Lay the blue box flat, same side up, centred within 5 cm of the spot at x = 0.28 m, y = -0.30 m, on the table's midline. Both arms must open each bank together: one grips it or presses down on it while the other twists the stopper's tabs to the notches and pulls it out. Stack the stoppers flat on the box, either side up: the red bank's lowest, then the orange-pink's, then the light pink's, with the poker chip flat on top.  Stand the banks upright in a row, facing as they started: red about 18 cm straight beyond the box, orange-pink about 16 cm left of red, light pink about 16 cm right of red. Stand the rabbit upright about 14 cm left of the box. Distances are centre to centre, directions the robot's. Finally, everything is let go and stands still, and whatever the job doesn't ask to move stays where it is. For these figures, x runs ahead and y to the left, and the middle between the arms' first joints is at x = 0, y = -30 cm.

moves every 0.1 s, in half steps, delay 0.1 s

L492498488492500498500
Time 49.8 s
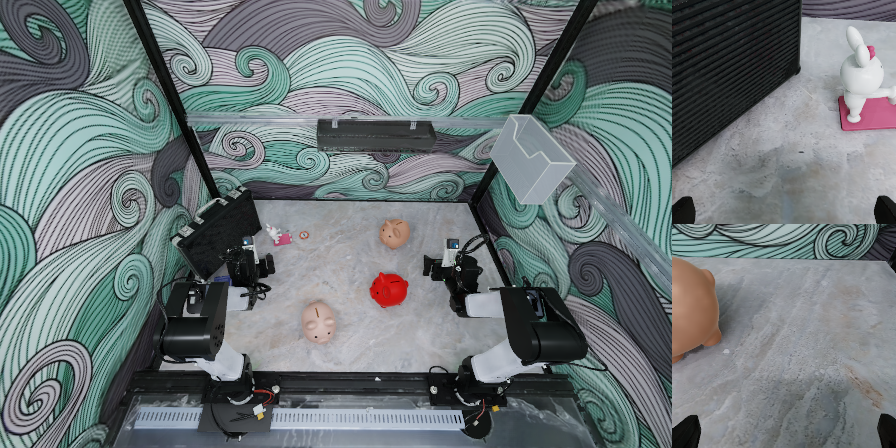C549 R594703387504542591600498497098 L431707387481549585598503520098

L482498476485500496500
L461492452468498492500
L445484436456498488500
L441486419442500486494
L444502402433504482494
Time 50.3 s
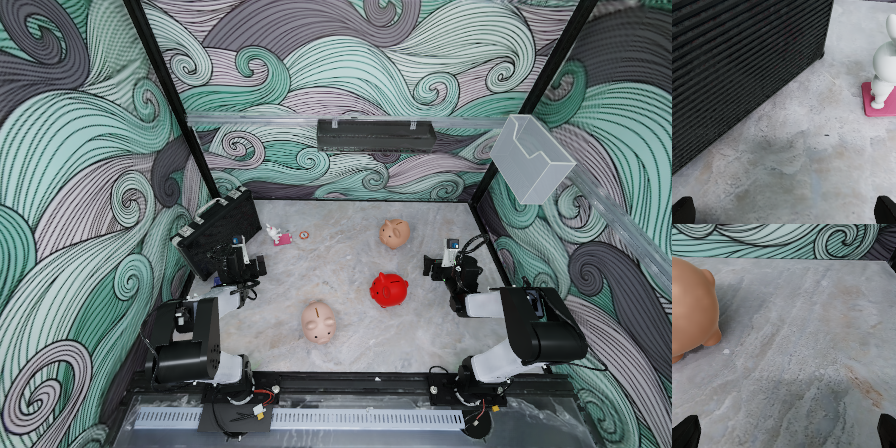C549 R594703387504542591600498497098 L421702380479561576597502525096

L453520387423508479494
L459528378420510477500
L472522386428510478500
L482518397435510478500
L498520417449510481500
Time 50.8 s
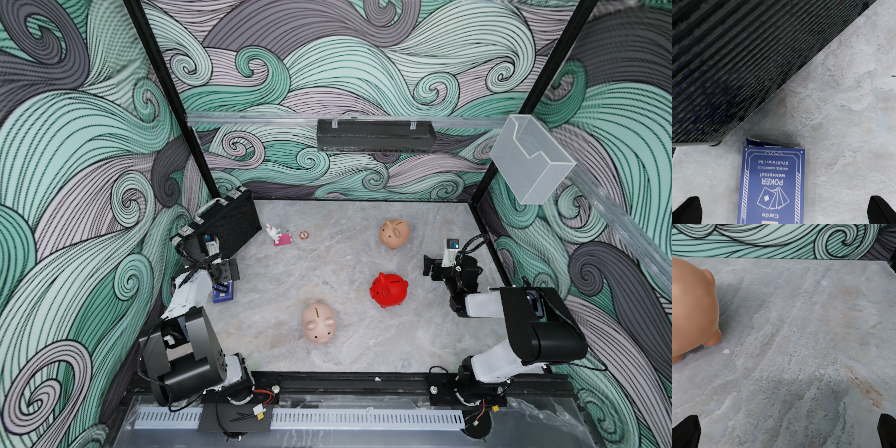C549 R594703387504542591600498497098 L408701363486588545597502526090

L503516436461510485500
L510510457476508489500
L509504474486506493500
L507500486491504494500
L504498492497502495500
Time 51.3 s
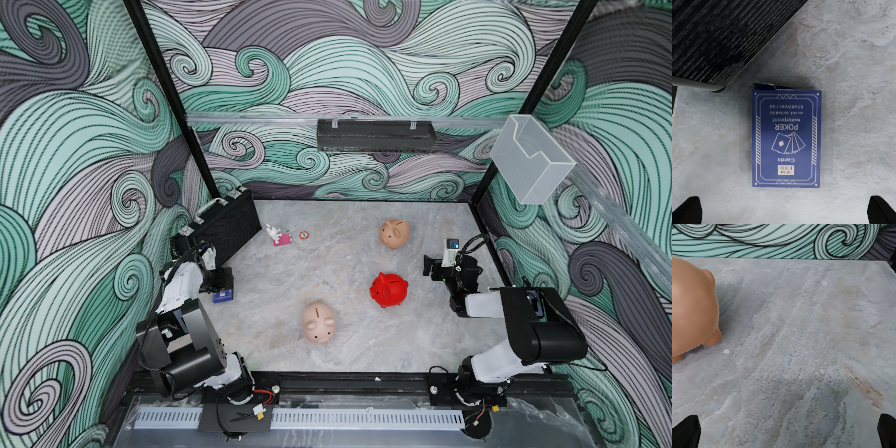C549 R594703387504542591600498497098 L408703357491594533597501523090

L502496496
L502496496
L501496497
hold
hold
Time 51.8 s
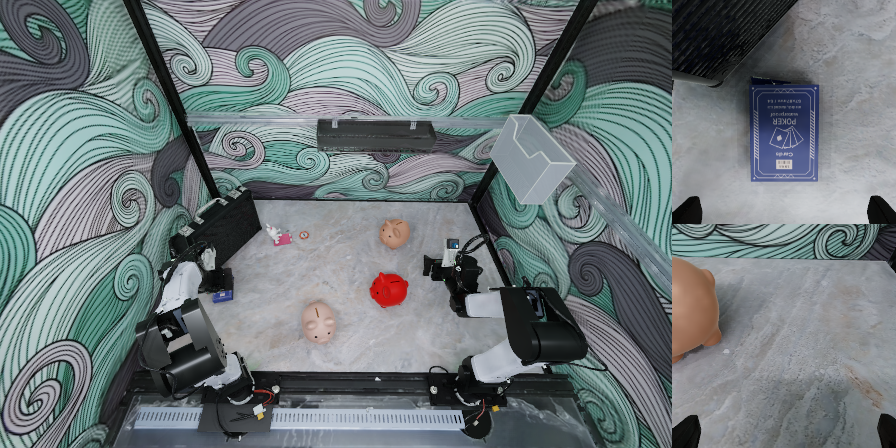C549 R594703387504542591600498497098 L408703357492594533598500522090

hold
hold
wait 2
L497526514
L496548527500502500500
L496548527
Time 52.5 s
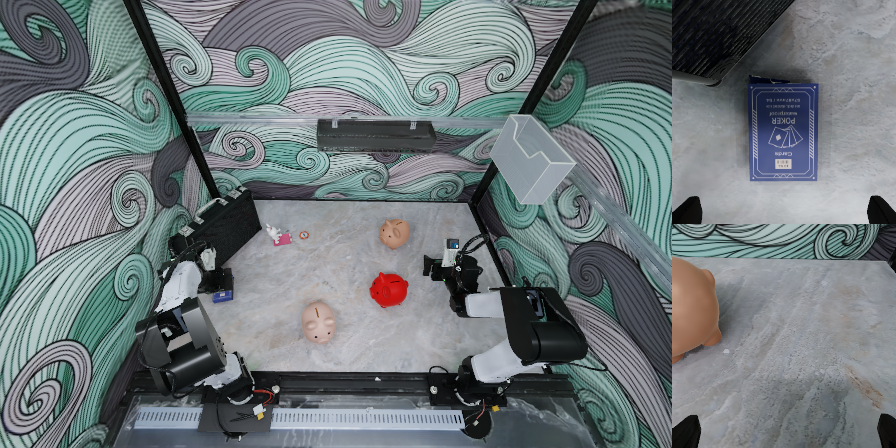C549 R594703387504542591600498497098 L408705358493595532598499522090

L498550526
L498546523
L498548523
L501538516
L503532515
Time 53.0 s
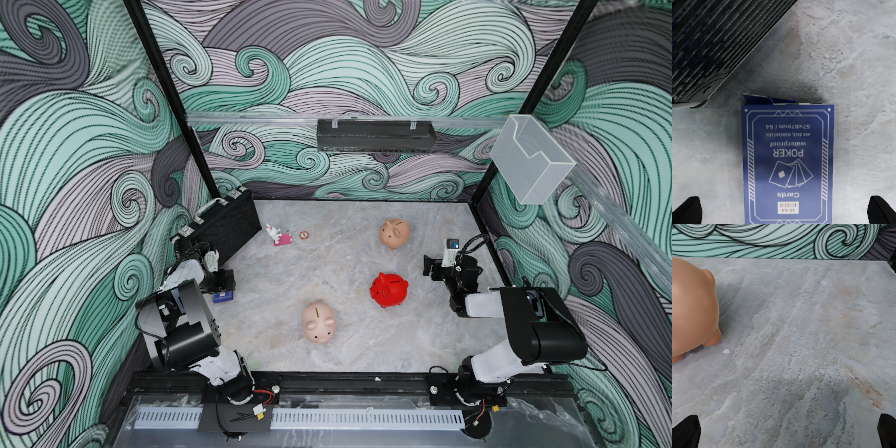C549 R594703387504542591600498497098 L406714361494595531598499522090

L502526513
L505530511
L504530507
L504528507
L504528507
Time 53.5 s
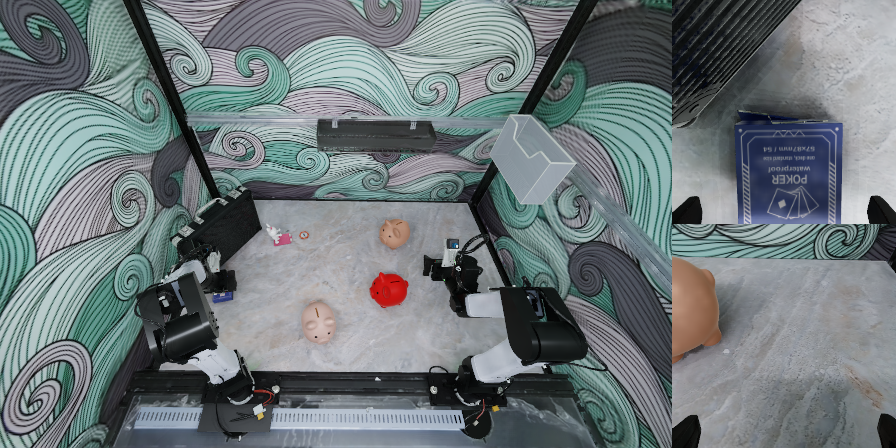C549 R594703387504542591600498497098 L406717363494594533598499521090

L506528506
L507524503
L507518500
L506514498
L507512496
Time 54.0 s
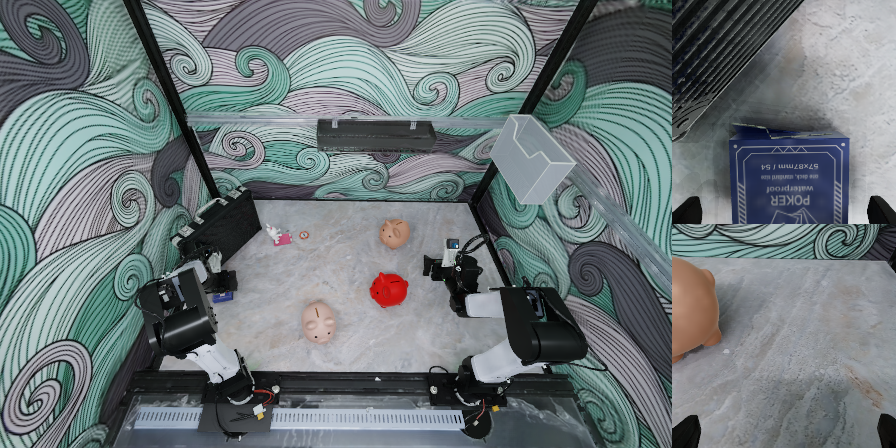C549 R594703387504542591600498497098 L406719365493594533598499521090

L507512496
L508512494
L507510496
L501506497
hold
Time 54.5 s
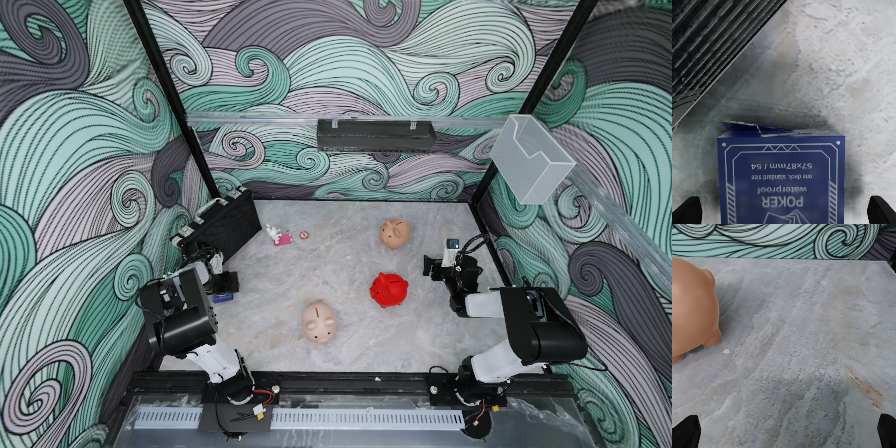C549 R594703387504542591600498497098 L407721364494594533598499521090

hold
hold
hold
hold
L502502499498500501460
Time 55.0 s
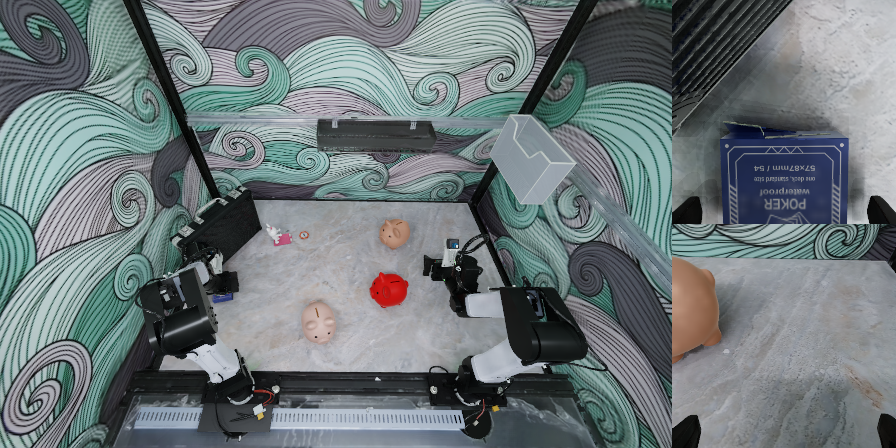C549 R594703387504542591600498497098 L406721364493594533598500522090

L502502499498500501460
L502500499499500498460
L502502499499500498460
L502502499499500498460
L502502499499500498460
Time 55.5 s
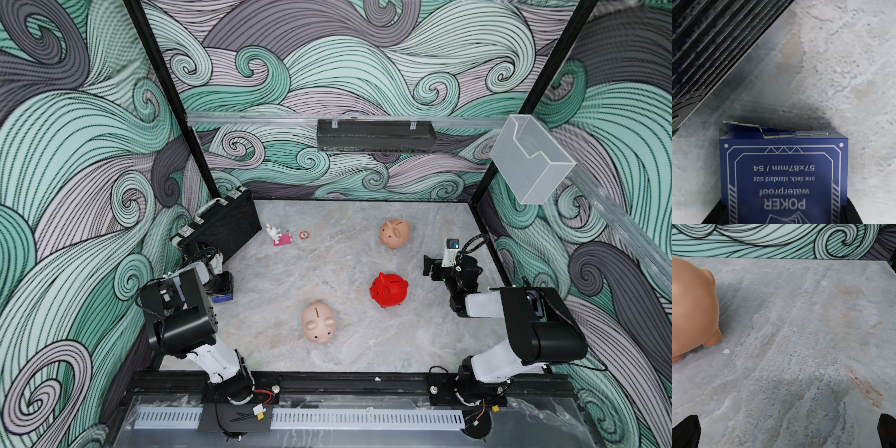C549 R594703387504542591600498497098 L406721364493594533598500522055

L502502499499500498460
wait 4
L502490499
L502478499
L506450501
L509422503
L552420530504510502490
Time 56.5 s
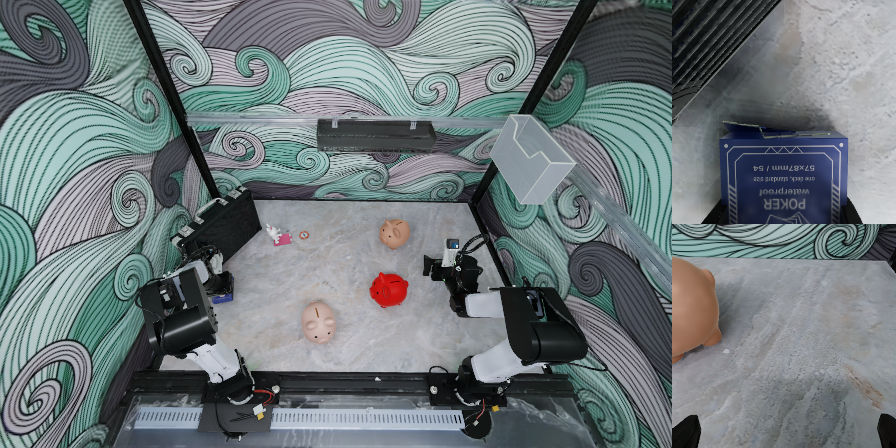C549 R594703387504542591600498497098 L407719363495596529598499522055

L595428552508516504490
L635450554509520503490
L646468542507518503490
L640472526509512503490
L637470521511508505490
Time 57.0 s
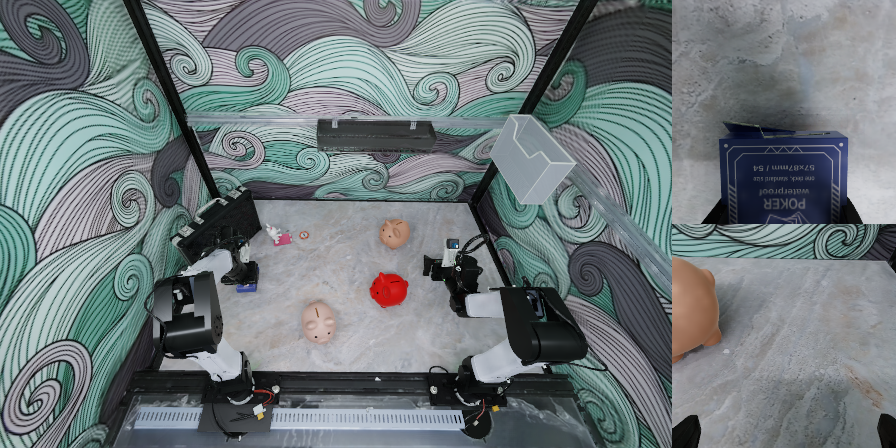C549 R594703387504542591600498497098 L435714370500596528600499504055

L638472512512506504490
L639472506513506501490
L638472502513504501490
L640474500512504499490
L642474497512504499490
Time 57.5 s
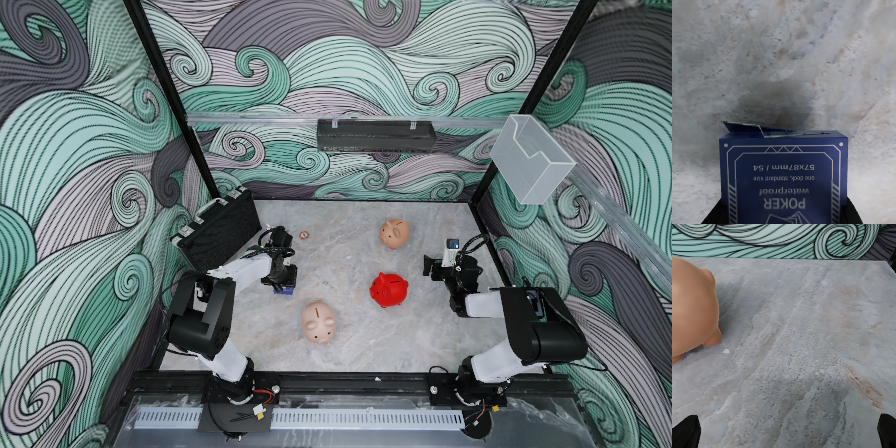C549 R594703387504542591600498497098 L467714367504596528599499489055

L643476491512506499490
L639476482512506499490
L640476476512506499490
L633478464511508498490
L627478456511510498490
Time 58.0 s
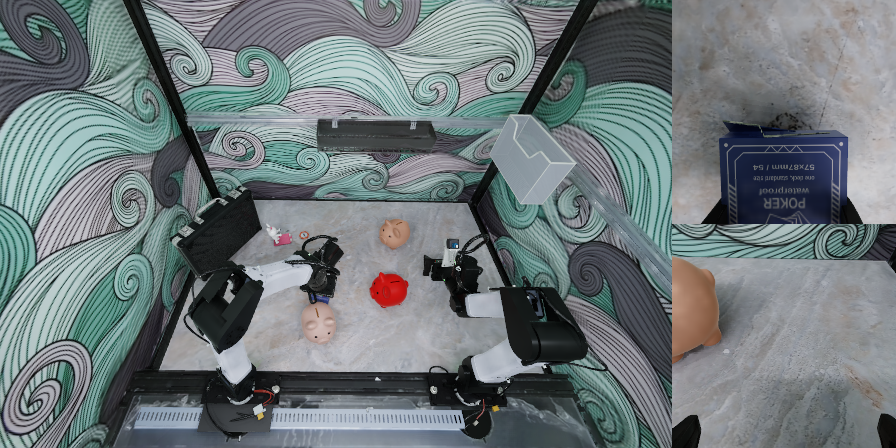C549 R594703387504542591600498497098 L498715359507596528597500476055

L602482451511508498490
L584484453509508499490
L548496478509502499490
L524508501511496498490
L507510517512492497490
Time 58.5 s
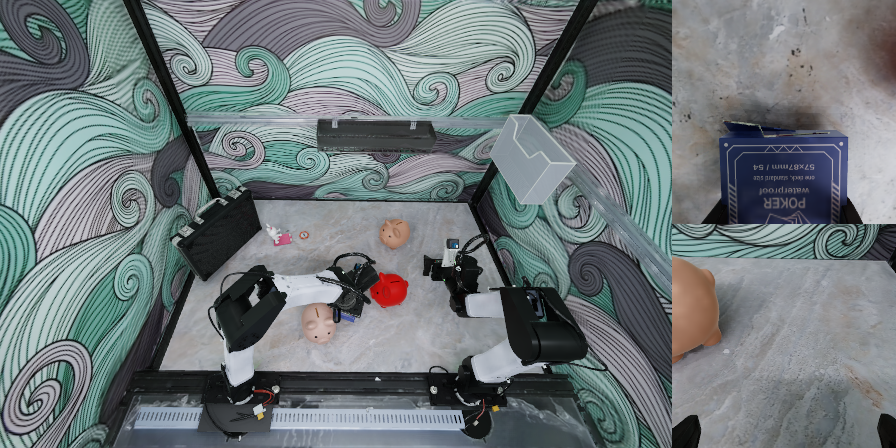C549 R594703387504542591600498497098 L514717347509596526594500467055

L504510521512494497490
L502506518511496498490
L504504517511498498490
L503500515511498498490
L500498514509498499490
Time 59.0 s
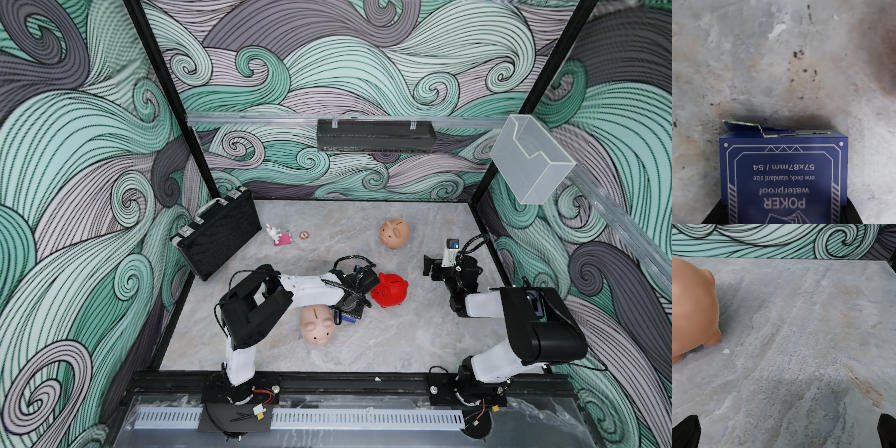C549 R594703387504542591600498497098 L515720348510595529595500469055

L498498511507498500490
L498498511507498500490
L497498509507498500490
L497498509507498500490
L497496507
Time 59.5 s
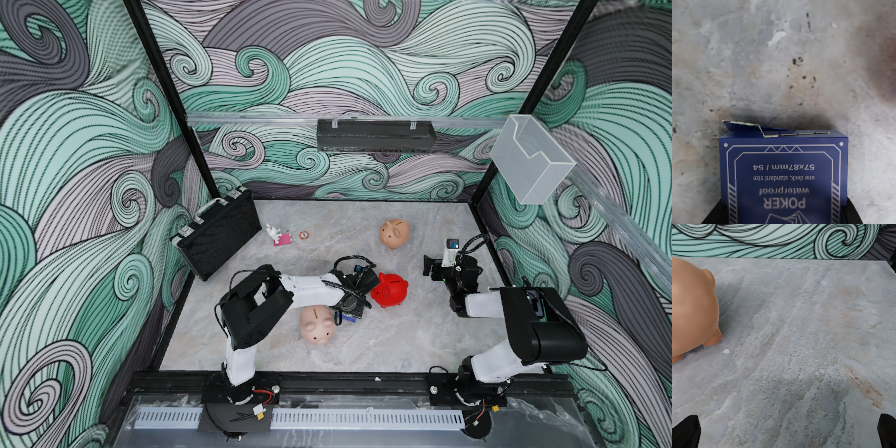C549 R594703387504542591600498497098 L515720349510595530595500469055

L497496507
L496496505
L496496505
L497496502
L497496502
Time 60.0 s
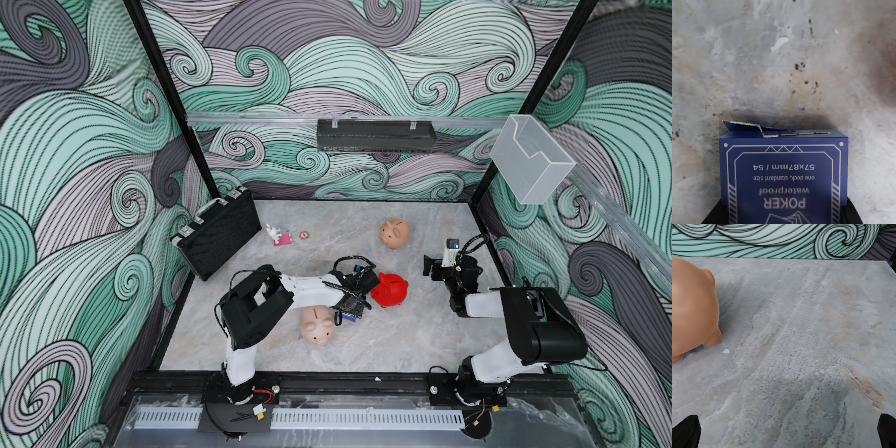C549 R594703387504542591600498497098 L515721349510594532595500469055

L498496501
L498496501
L498496501
L498496501
L498496501
L498496501
L498496501
L498496501
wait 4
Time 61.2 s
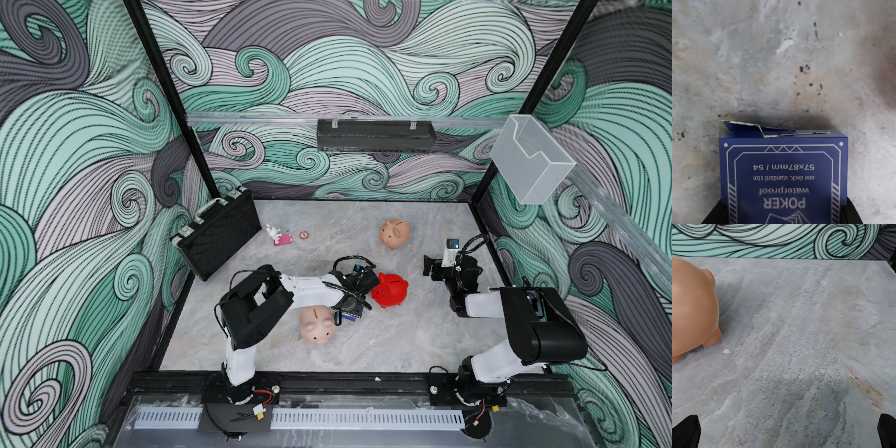C549 R594703387504542591600498497098 L514720350509594533595501470055

hold
R492488496498492497500 L502498499499502498522
R486476490496484493500 L502498499499502498522
R471450478491468487500 L502498499499502498520
R458426473489454481500
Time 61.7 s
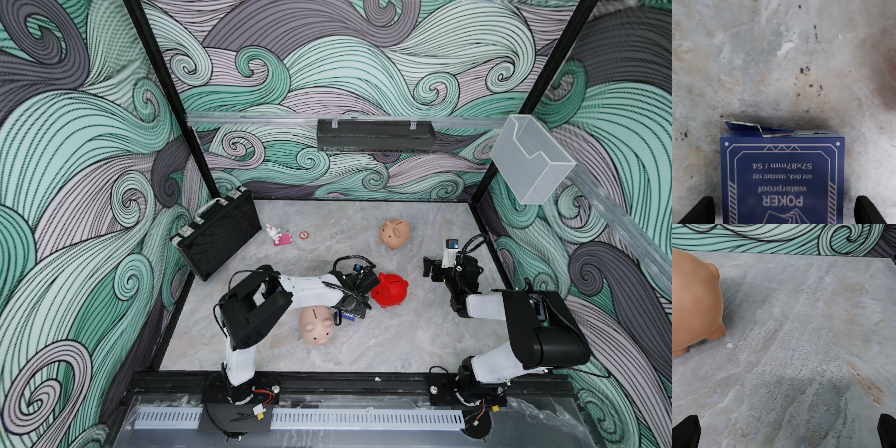C549 R592701385500544590600496503098 L514720350509594533595501470076

R450428468484444477500 L502492499
R446448462478438474500 L503480501
R442484452469436472500 L507450503
R441504443466434470500 L513422508
R441510441468434471500 L519398518510506486495
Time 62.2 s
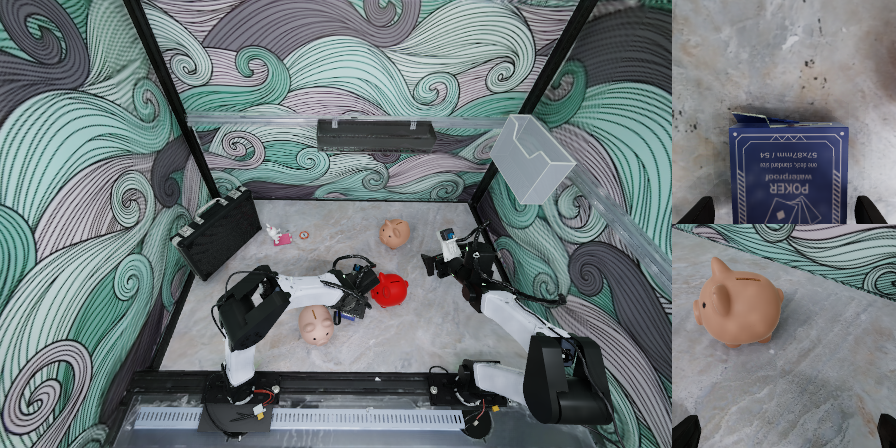C549 R583687380477552582591482536098 L514716350508594532595502469076

R441506441472432473500 L519390521520512479495
R441504441475432473500 L512410521530518473488
R439502442476432475500 L513430523538524467491
R438508443476430475500 L516450528543526464487
R436512440473430475500 L529448536550528459491
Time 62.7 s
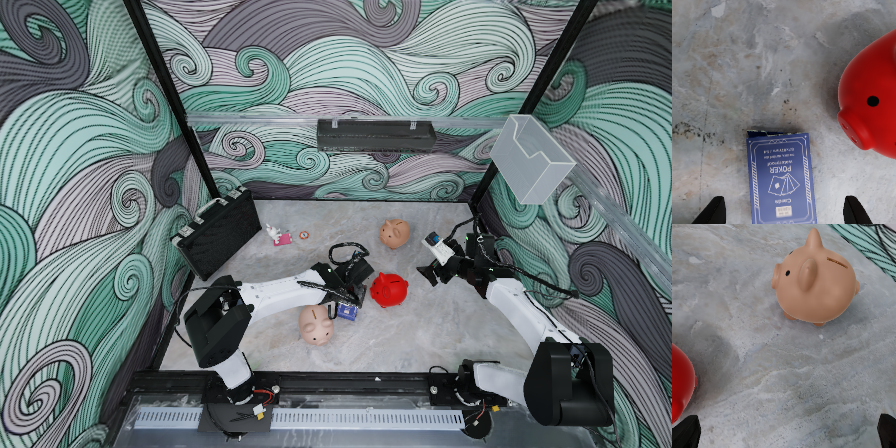C549 R573687372459570559564475573098 L513700352527584547591494458057

R439514437474430476500 L543434543555530453486
R441510436474432476500 L549420544558532449491
R442508435474432476500 L552410542560534446487
R444506434474432476500 L552404542560536443491
R448502433474434476500 L552400538560536443487
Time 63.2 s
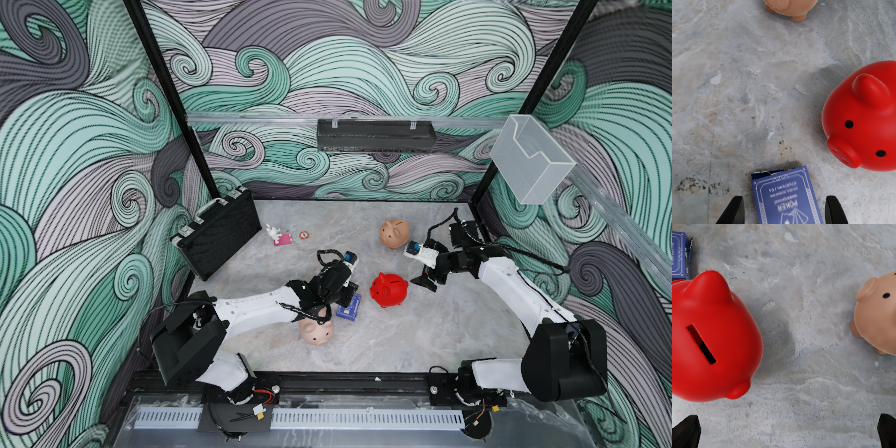C549 R563688365454582534529478593098 L514694356550562560582489443038

R454500432474436476500 L552394535563538443491
R462498436476442475500 L551388529565538442487
R472498440477448477500 L548384525567540441491
R483500449481462482500 L543390522566540444487
R493500457483472485500 L537392516566540444491
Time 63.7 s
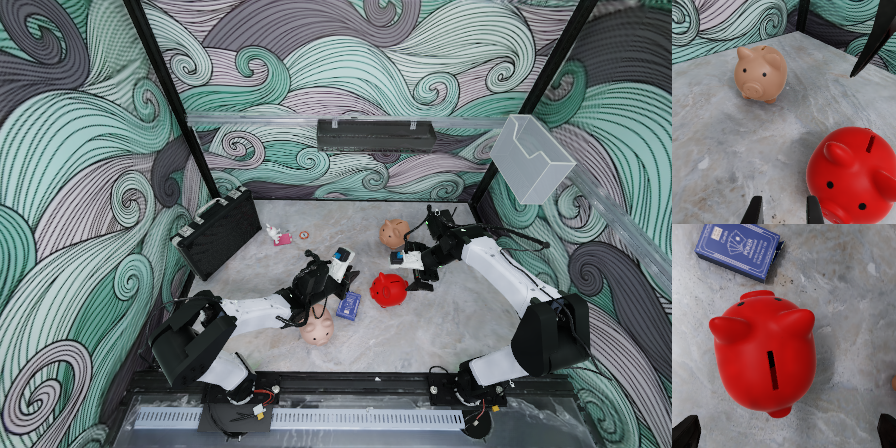C549 R554687358457590509492486599098 L518684364574524563567489426016

R501500466486484490500 L533394507564538448490
R503500476488490493500 L529396500560536450495
R504500481492494496500 L523408492551530461500
R503498483492496496500 L517420489541526468500
R503498486493496497500 L513432487532518476500
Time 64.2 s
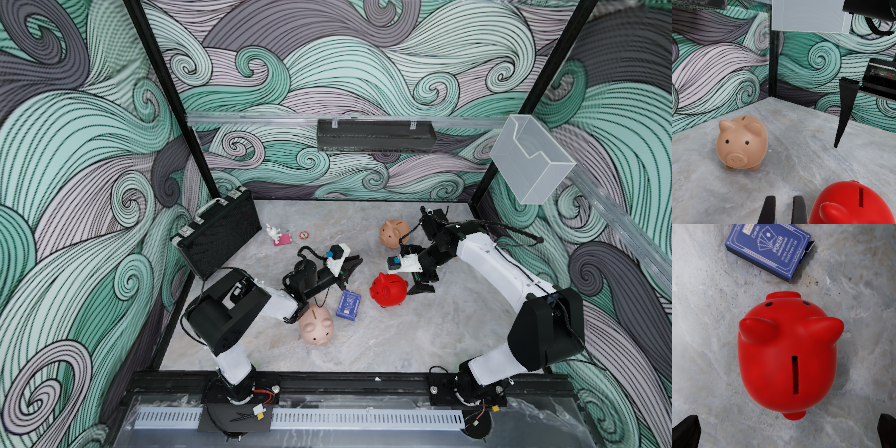C549 R554687356459591506487488598098 L521676367583496555555495416008

R500498486493496497500 L512446489524514482500
R499498488494498499500 L512460492518510488500
R499500491 L509470496513508491500
R501500494 L509476496512508492500
L508480497510508493500
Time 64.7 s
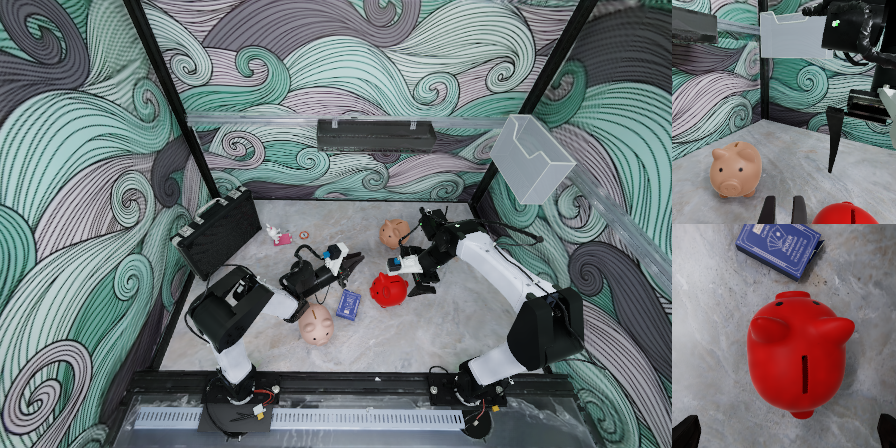C549 R554687354460592502486491599098 L522671366585488551552498414008

L506482498508506494500
L503488498507504496500
L502492499
hold
hold
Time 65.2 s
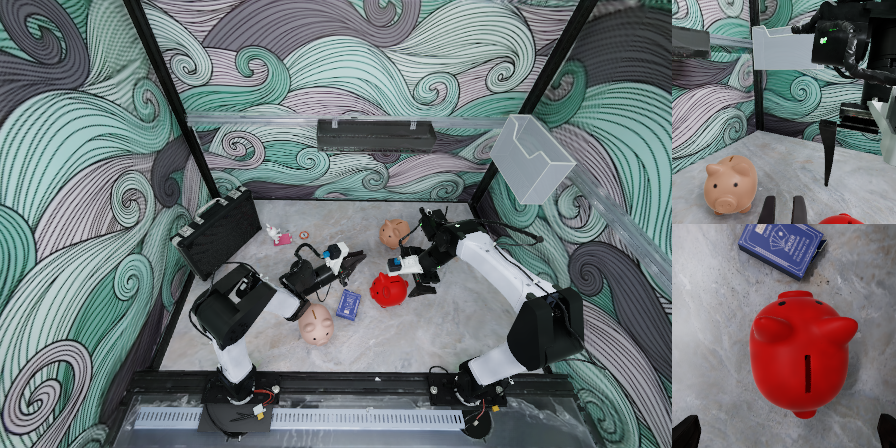C549 R554687354461592502485492599098 L523669365586484548549500413008

hold
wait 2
R494524513500496500500
R488546522500492500500
R488546522500492500500
R484552516501494502500
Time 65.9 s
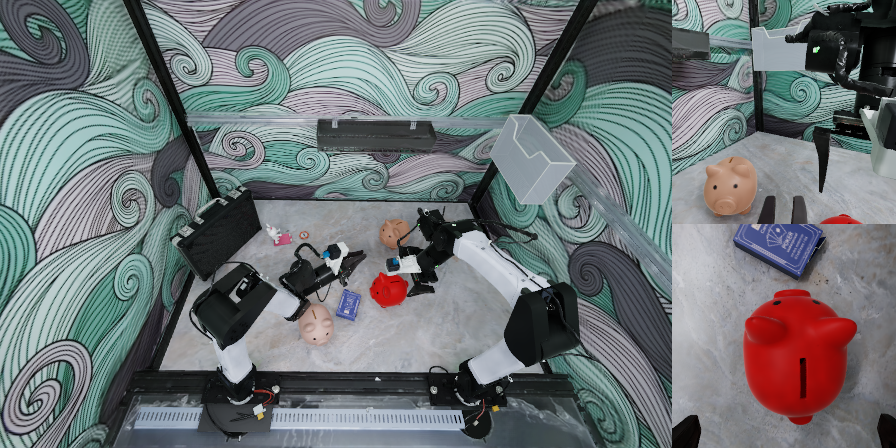C549 R553691357461592501484492598098 L523669365586483548549500413008

R483548507501494502500
R481550503
R485540503
R488536501
R489530498
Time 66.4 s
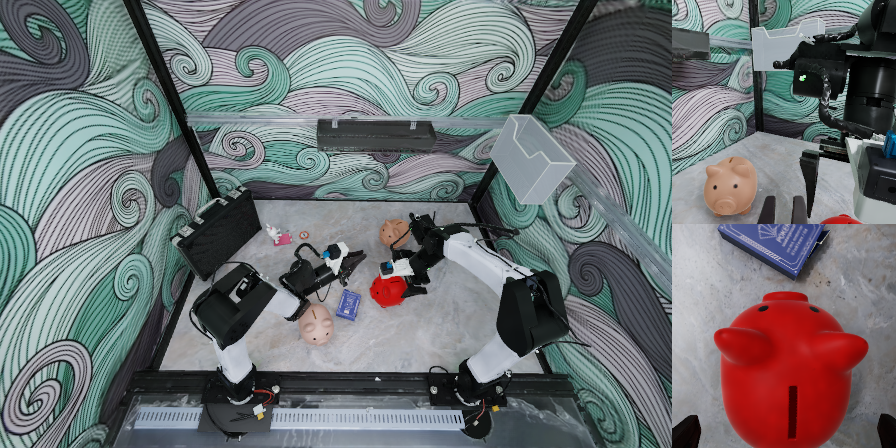C549 R551698358461592501481491598098 L523669365586483548549500413008

R489532495
R488532493
R491530494
R491530494
R491530494
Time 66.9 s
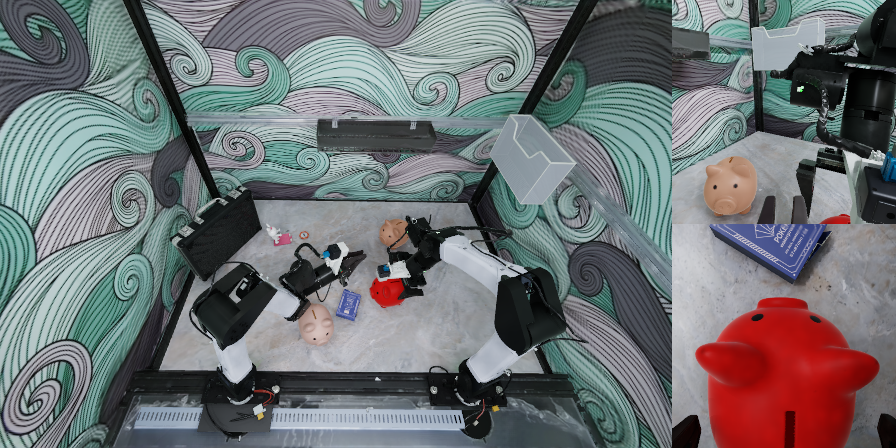C549 R549701359460592501480490597098 L523669365586484548549500413008

R493526493
R497522492
R500516493
R500516493
R499514491
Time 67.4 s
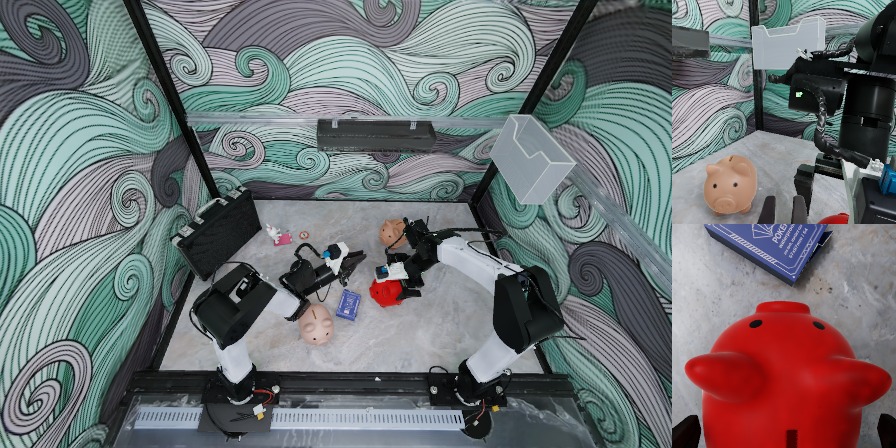C549 R548703359460592501480490597098 L523669365586484548549500413008

R500514493
R500512493
R499508496
R499504496
hold
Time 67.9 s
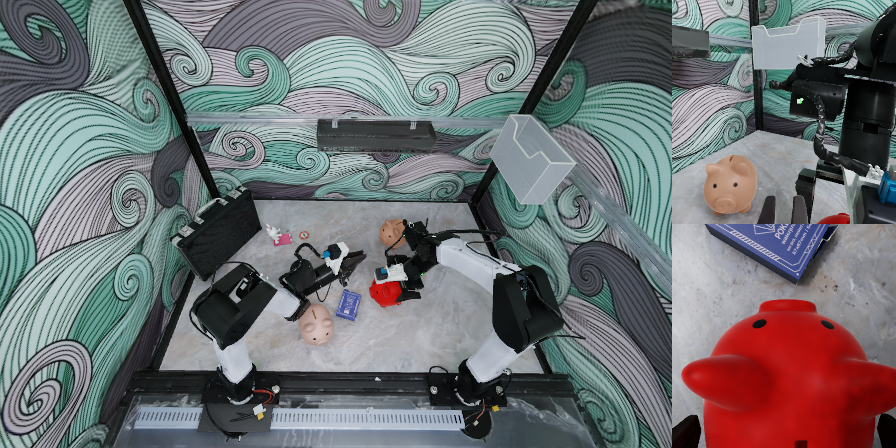C549 R548705358460592500481491598098 L523669365586484548549500413008

hold
hold
R501498497500500500460
R501498497500500500460
R501498497500500500460
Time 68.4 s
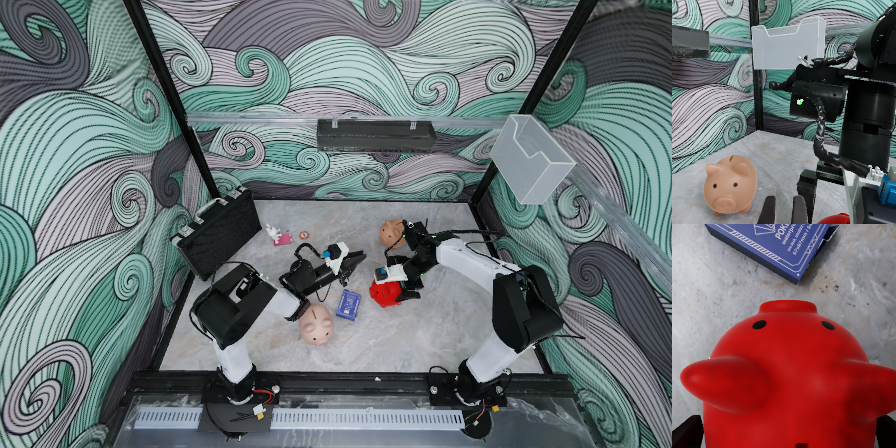C549 R548705358460592500481492598095 L523669365586484548549500413008

R501498497500500500460
R501498497500500500460
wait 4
R501488497
R501476497
R502446499
R500414500
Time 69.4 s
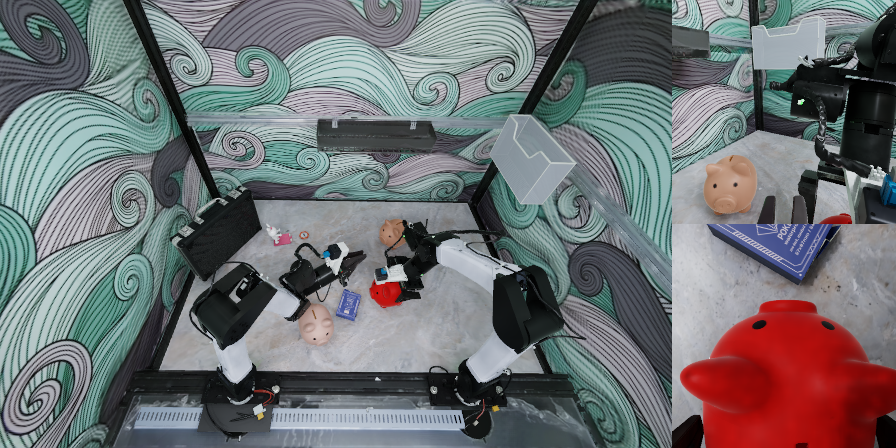C549 R549703356461592498481494598095 L523669365586484548549500413008

R504368502494510509490
R511336495487520513490
R518328481475532519490
R524332467462538523490
R522358461455542526490
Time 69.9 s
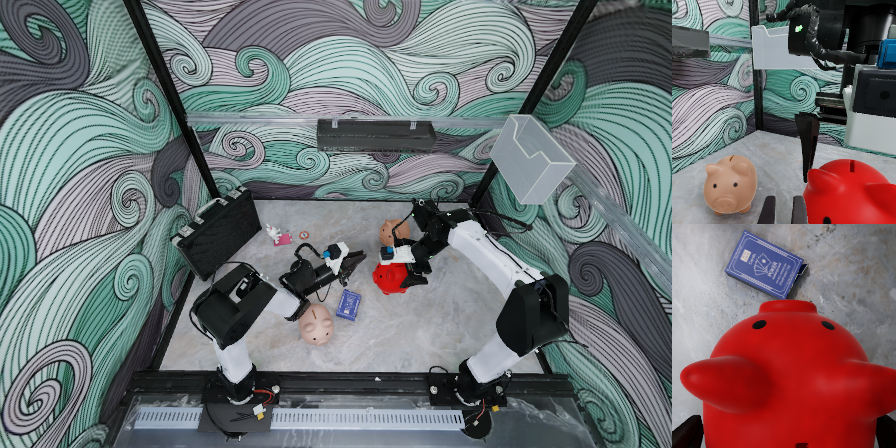C549 R550677359455589499493498600095 L523669365586484548549500413008

R516382463448546527490
R507422471445548529490
R502448484446550531490
R495468496447550533490
R491474508450550533490
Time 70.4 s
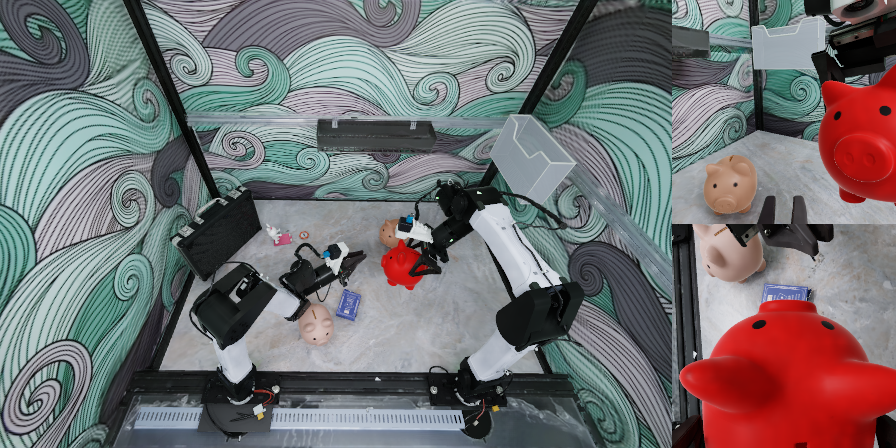C549 R553662355439579491523528593095 L523669365586484548549500413008

R488478518448550534490
R487482523447548533490
R487486528446546534490
R486488529443544533490
R485488532441544534490
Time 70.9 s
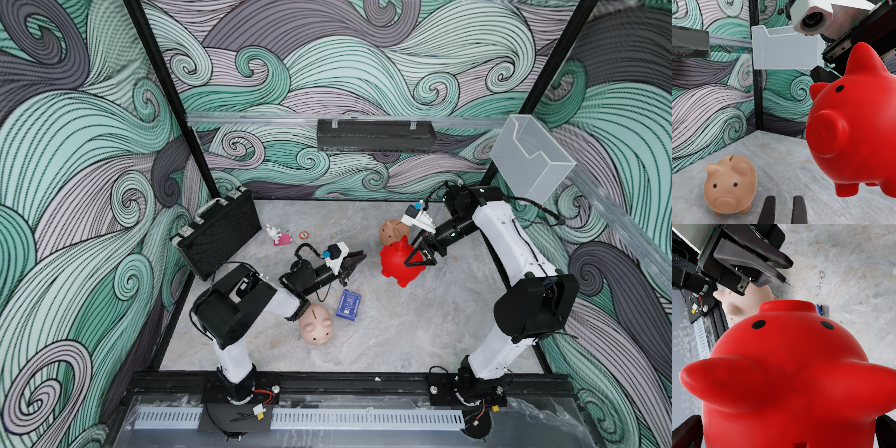C549 R551661358427567489539555574095 L523669365586484548549500413008

R485488534441542534490
R485490542440540536490
R485492549440538536490
R481496561440534536490
R477496570440534536490
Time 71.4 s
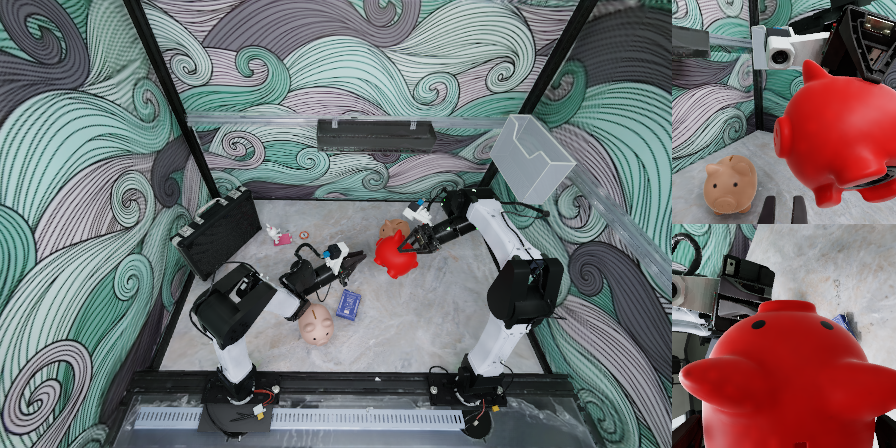C549 R548664365415550485542583537095 L523669365586484548549500413008

R477492573447530533490
R479488569455530530490
R484482559469524526490
R486480548481518522490
R491478537492512517490
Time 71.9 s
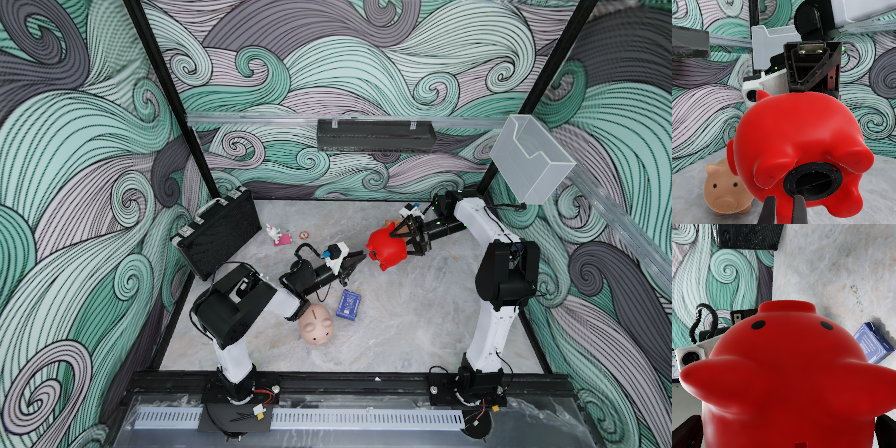C549 R545667374407535486535594504095 L523669365586484548549500413008

R496480529497508514490
R499482524502506511490
R500482522505506511490
R502484521504504509490
R501484519506504508490
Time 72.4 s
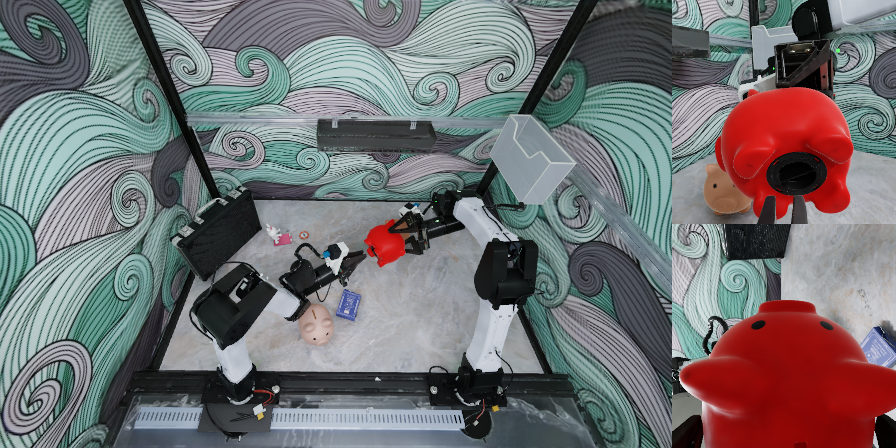C549 R544666375406533487533595501095 L523669365586484548549500413008

R500488514506502508490
R501492509503502505490
R502496506
R503498505
R503500505
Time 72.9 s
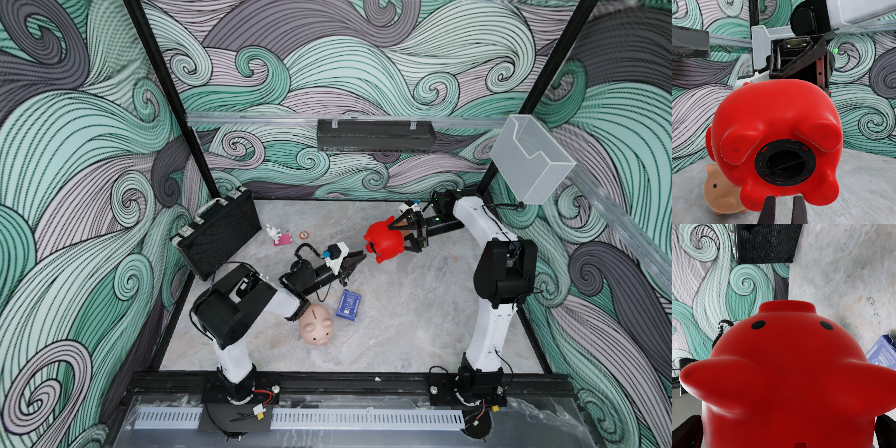C549 R544664377405530489529596502095 L523669365586484548549500413008

R504502502
hold
hold
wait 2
L507498503530492516500
L511498505559486530500
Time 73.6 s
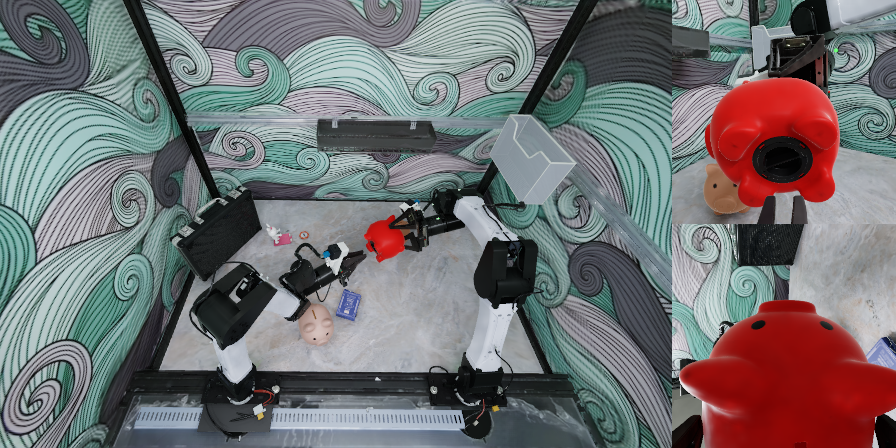C549 R544664377405529489529596503095 L523669365586484548549502413008

L517498508583480545500
L519500507595478552500
L519500507602476555500
L521502506604476558500
L521502506605476560500
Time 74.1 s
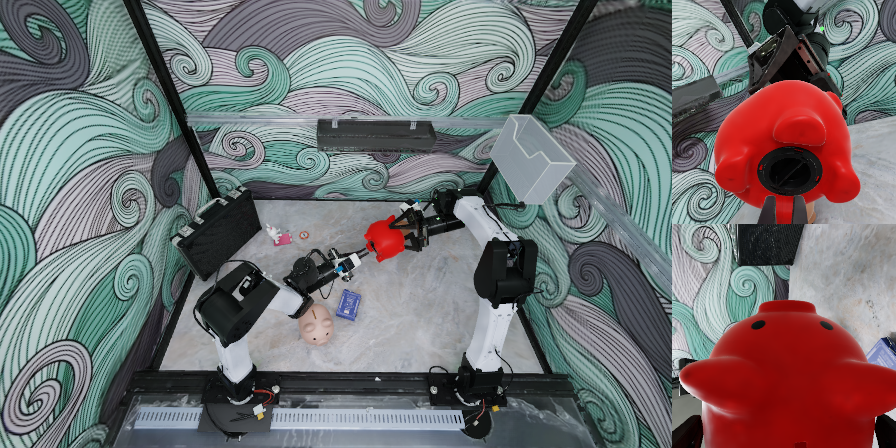C549 R544664377405529489529596503095 L525668368585482549549559436008

L521498506607476559500
L521500506577482543500
L519504507547488527500
L515504504522494514500
L512502504510496508500
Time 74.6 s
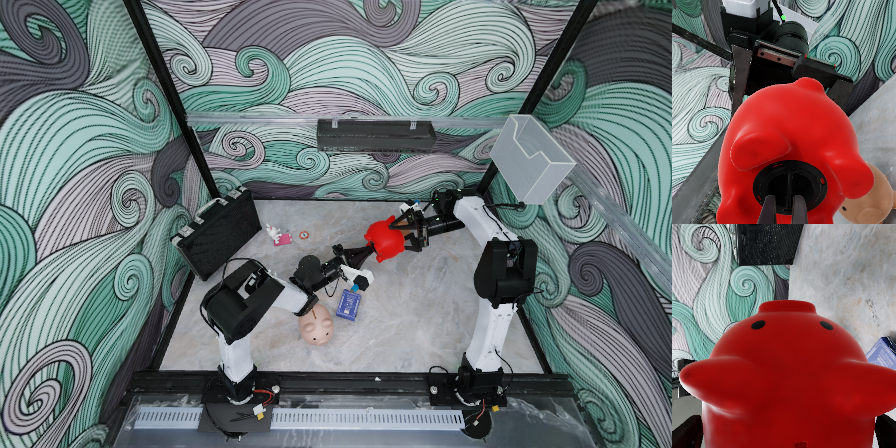C549 R544665377405529489529596503095 L528667369585480549536590475008

L510504501505498504500
L508506497
L507508496
L505506497
L505504497
